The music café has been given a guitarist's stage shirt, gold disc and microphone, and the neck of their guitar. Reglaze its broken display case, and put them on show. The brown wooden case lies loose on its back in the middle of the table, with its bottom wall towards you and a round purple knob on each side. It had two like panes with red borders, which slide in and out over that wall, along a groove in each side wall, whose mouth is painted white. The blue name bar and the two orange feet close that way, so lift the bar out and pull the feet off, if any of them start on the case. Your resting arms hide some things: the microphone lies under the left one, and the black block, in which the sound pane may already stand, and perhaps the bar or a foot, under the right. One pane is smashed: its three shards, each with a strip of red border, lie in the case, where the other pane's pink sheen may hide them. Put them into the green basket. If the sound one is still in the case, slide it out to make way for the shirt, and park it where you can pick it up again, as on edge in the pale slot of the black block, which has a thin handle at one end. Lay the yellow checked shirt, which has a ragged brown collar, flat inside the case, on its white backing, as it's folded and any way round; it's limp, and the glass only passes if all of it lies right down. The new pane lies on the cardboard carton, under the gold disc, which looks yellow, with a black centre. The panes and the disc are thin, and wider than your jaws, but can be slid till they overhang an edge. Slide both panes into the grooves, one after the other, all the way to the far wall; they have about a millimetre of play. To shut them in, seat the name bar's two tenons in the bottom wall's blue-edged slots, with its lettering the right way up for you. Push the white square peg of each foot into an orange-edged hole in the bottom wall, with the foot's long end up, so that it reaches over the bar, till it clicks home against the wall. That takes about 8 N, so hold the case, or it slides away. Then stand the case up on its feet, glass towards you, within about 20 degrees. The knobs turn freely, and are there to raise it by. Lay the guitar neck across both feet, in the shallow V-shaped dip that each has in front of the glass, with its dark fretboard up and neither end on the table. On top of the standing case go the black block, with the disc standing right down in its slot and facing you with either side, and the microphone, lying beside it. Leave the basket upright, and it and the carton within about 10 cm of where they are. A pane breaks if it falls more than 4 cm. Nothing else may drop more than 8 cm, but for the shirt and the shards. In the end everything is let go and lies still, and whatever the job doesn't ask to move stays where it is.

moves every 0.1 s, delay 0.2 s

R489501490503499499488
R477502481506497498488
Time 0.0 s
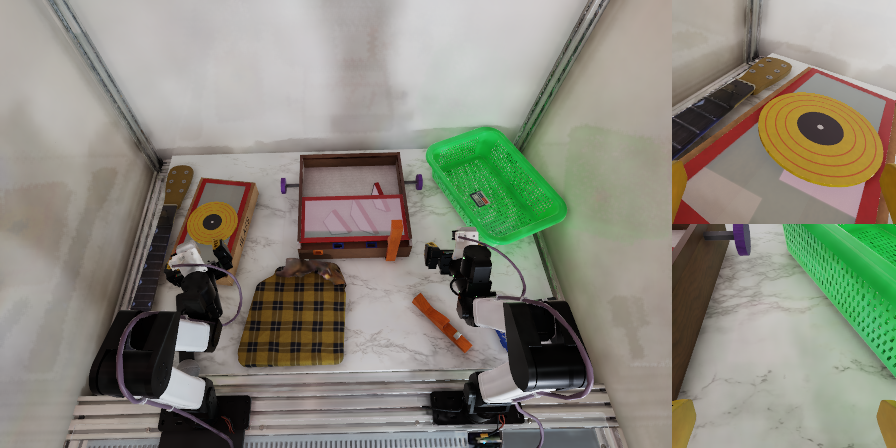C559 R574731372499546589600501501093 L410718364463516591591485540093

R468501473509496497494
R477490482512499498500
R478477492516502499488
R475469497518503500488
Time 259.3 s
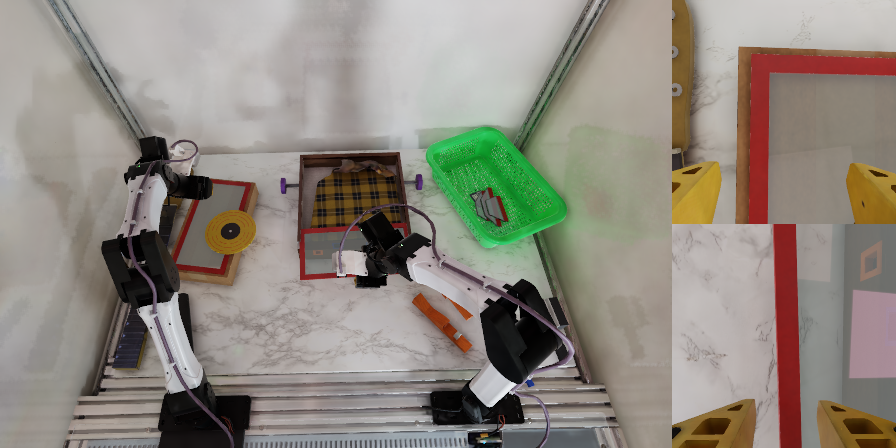C559 R511727349459589522497475597031 L402722412512585551599494487060

R503519502500502499500
R503517501
R503516500498501498500
R504516507497501498500
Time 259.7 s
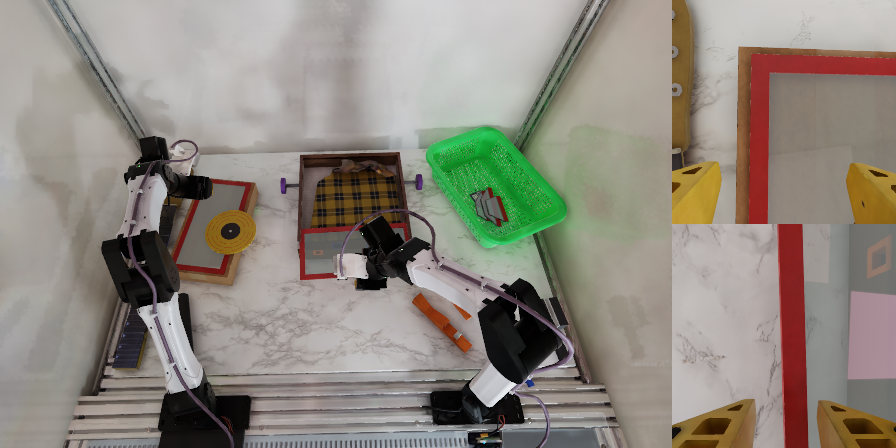C559 R511729349458588523497474596031 L402722412512585551599494487060

R504515514497501498500
R503515521497501498500
R502513526
R503512526497500498500
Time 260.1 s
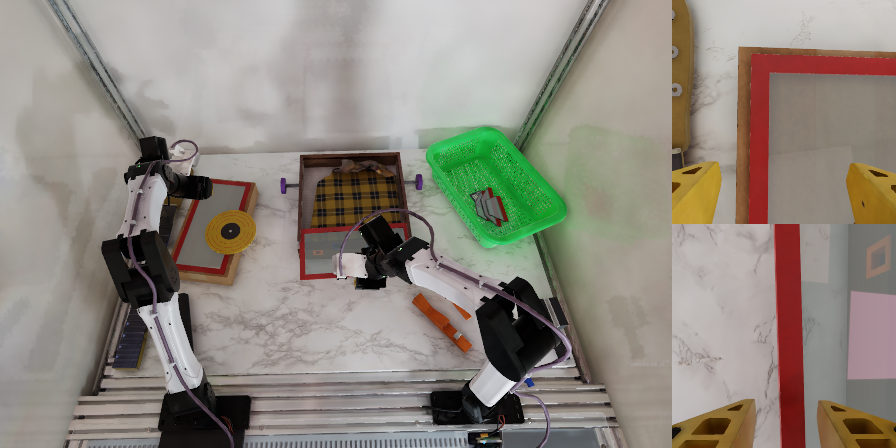C559 R511730351459588523497474596031 L402722412512585551599494487060

R504513525497500498500
R505515522496499498500
R505516521495499498500
R505516521495499498500
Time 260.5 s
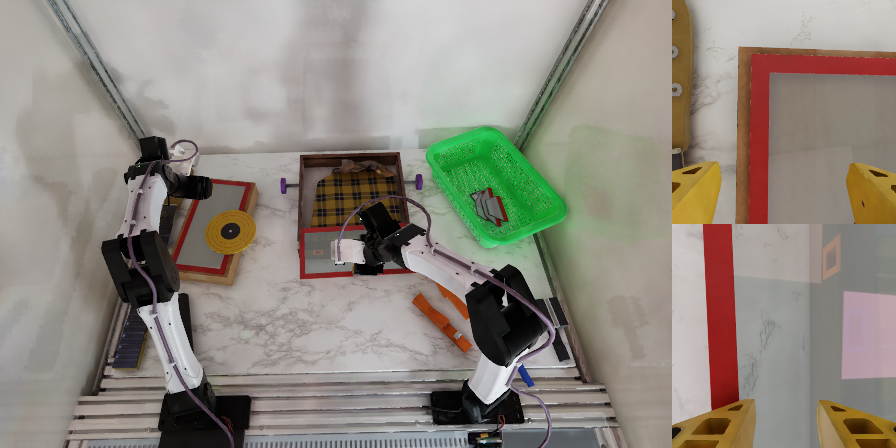C559 R510729361458587525498472596031 L402722412512585551599494487060

R505516521495499497500
R505516520494499497500
R505517520494499497500
R506518520494500498500
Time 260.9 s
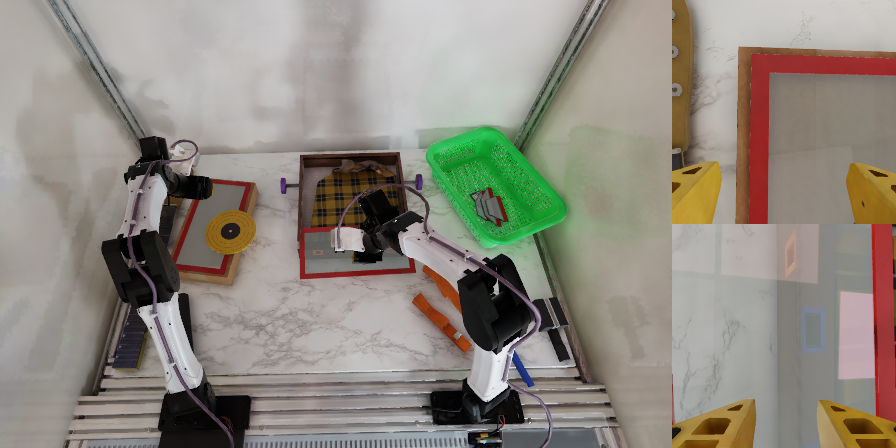C559 R510729368458587525498471596031 L402722412512585551599494487060

R507519519494500498500
R507520519493500498500
R506520519493499498500
R505520519493499498500
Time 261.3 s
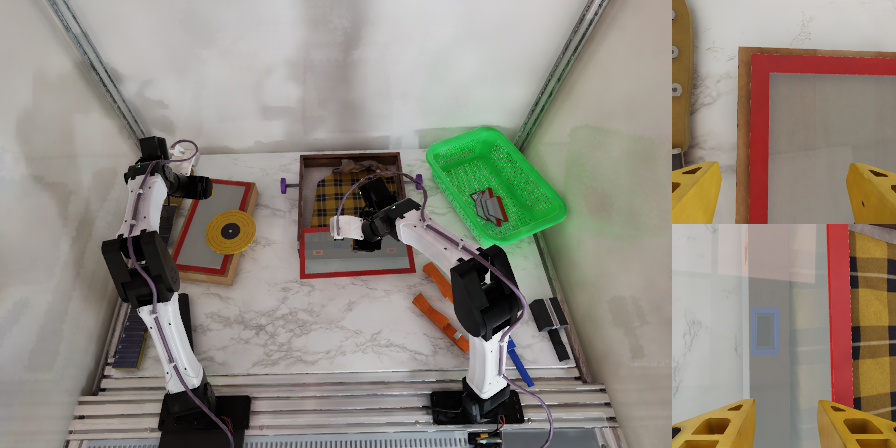C559 R510728376458587526498471596031 L402722412512585551599494487060

R506521518493499498500
R506521519494499498500
R506521520494500498500
R507522511493500497500
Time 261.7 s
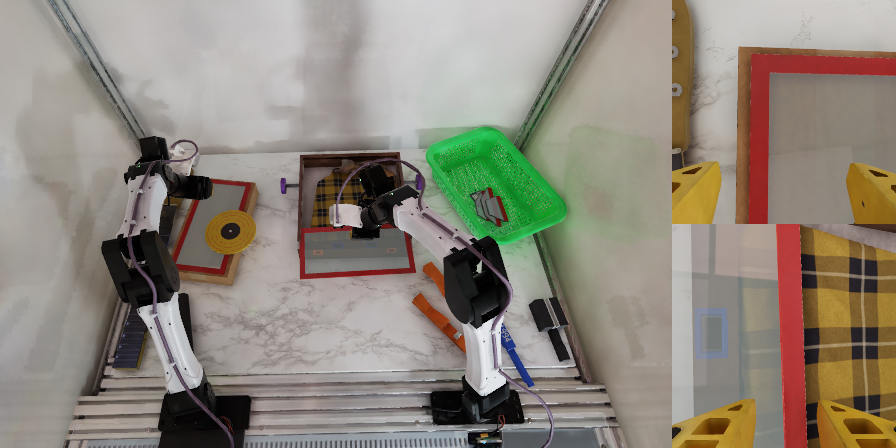C559 R509727385458587526498471596031 L402722412512585551599494487060

R508523503493500497500
R509516494491500497500
R509508493491500497500
R506490495494500498500
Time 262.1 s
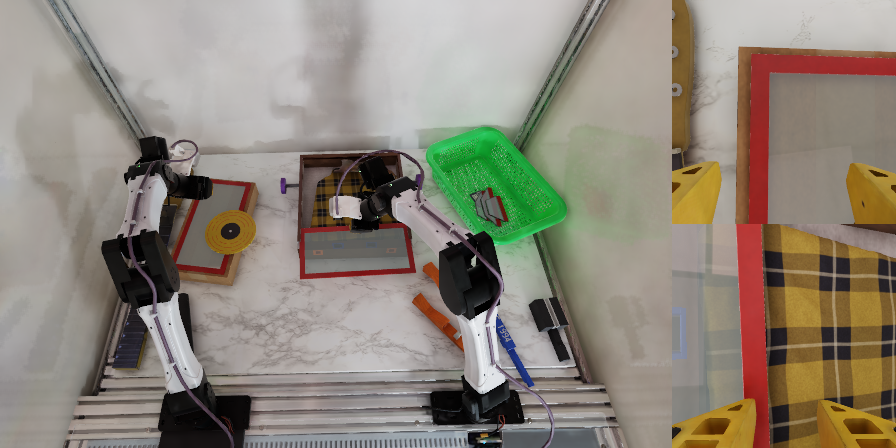C559 R509727388458587526498471596031 L402722412512585551599494487060

R504478496496500499500
R505487495496500499500
R506497494495500498500
R506507493495500498500
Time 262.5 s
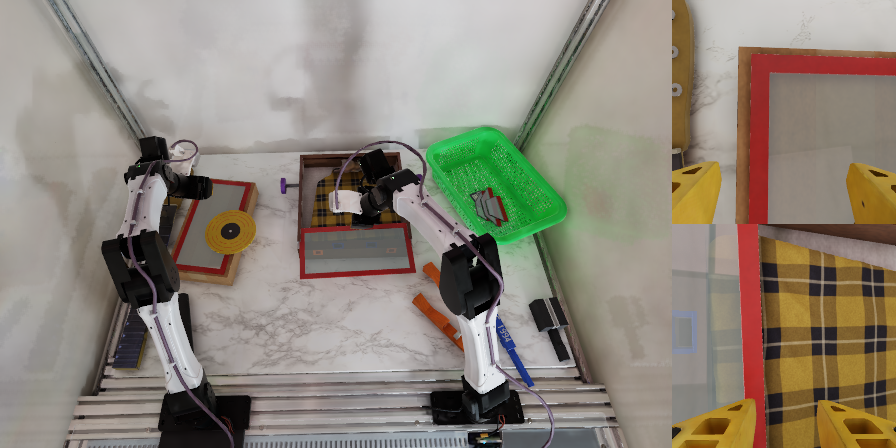C559 R509720388459587525498471596031 L402722412512585551599494487060

R506507495496500499500
R505506498497500499500
R504506498497500499500
R504505498
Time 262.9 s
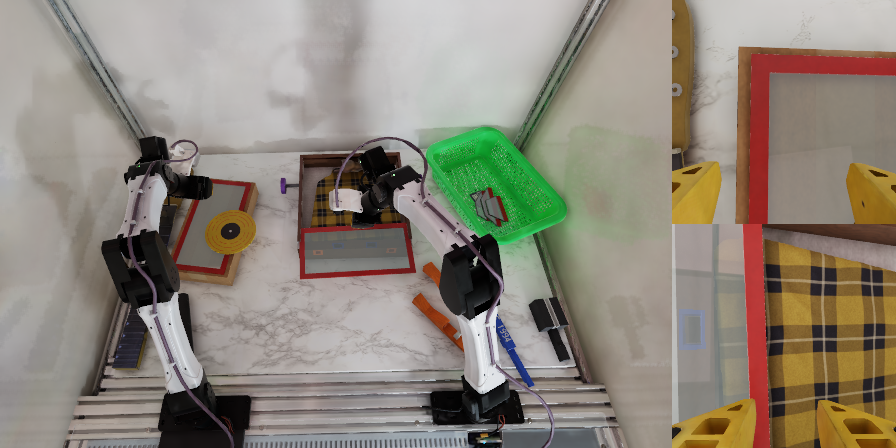C559 R510719387459588524498473596031 L402722412512585551599494487060

R503504500
R502504501
R501503502
R500504501
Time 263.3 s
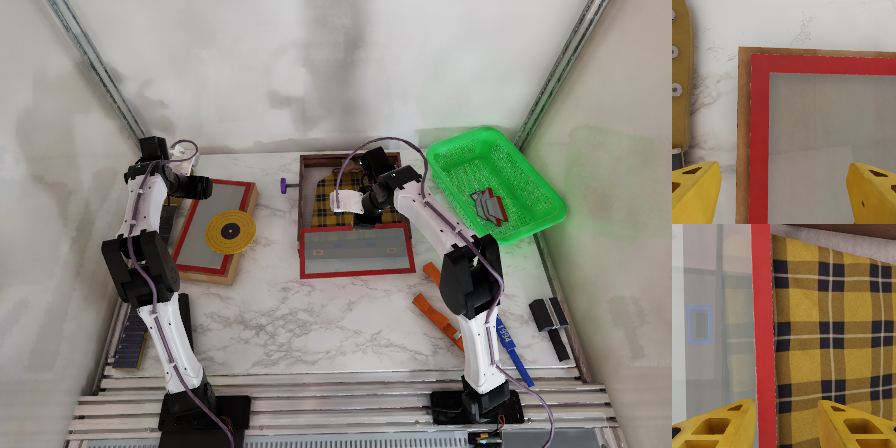C559 R511719386460589522497475597031 L402722412512585551599494487060

R499504501
R499505500
R500505500
R500506500
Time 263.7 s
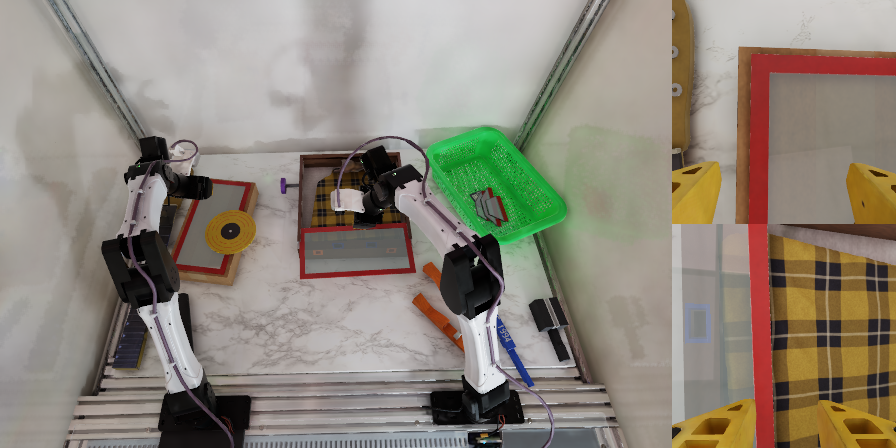C559 R511719387460589522498475597031 L402722412512585551599494487060

R500506500
R500505500
R500503500
hold
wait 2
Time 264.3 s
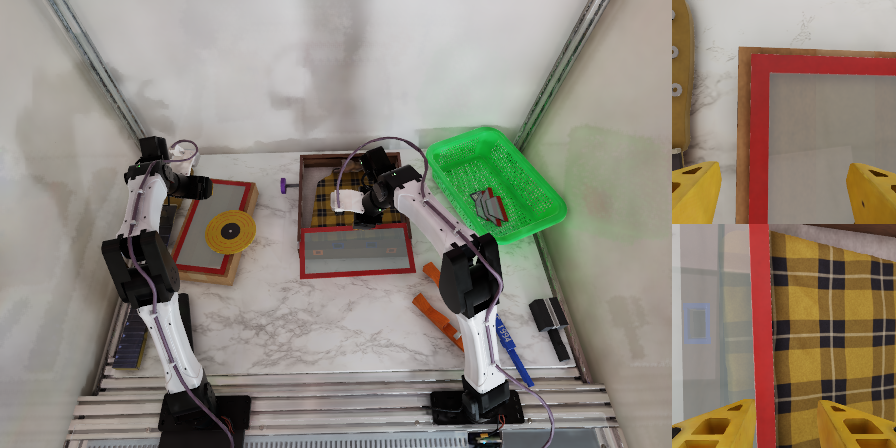C559 R511720387460589521497476597031 L402722412512585551599494487060

R499500495502501501500
R498501489503501501500
R498502481503501501500
R498492479506501502500
R495479480509501504500
R493474481510501504500
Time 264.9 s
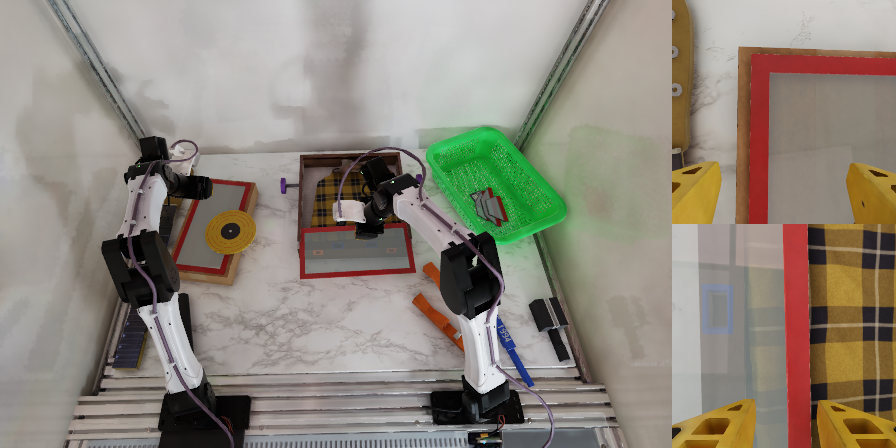C559 R513728381463591516497482598031 L402722412512585551599494487060

R493478481510502504500
R495484480508502503500
R497489479507503502500
R497489480507503502500
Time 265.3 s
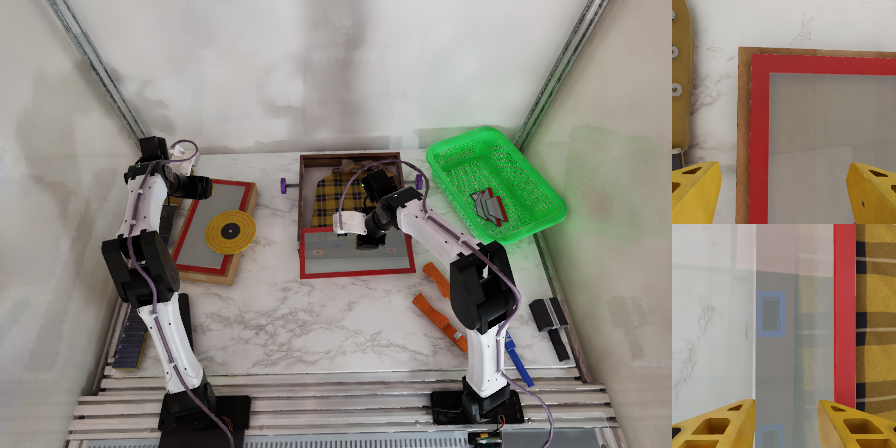C559 R512727372461590517496480598031 L402722412512585551599494487060

R497488480508503502500
R498487481508503502500
R498487481508503502500
R499488481508503502500
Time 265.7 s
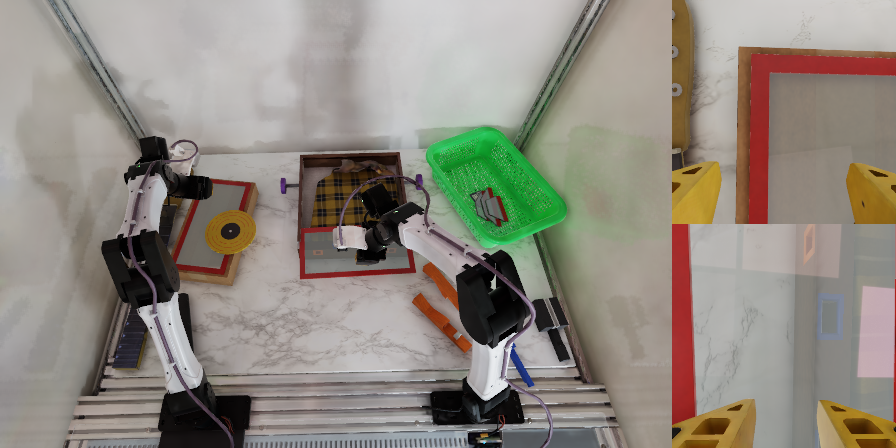C559 R512729364461590516496481598031 L402722412512585551599494487060

R499490480508503501500
R499491480508503501500
R499491482508503501500
R499491485507503502500
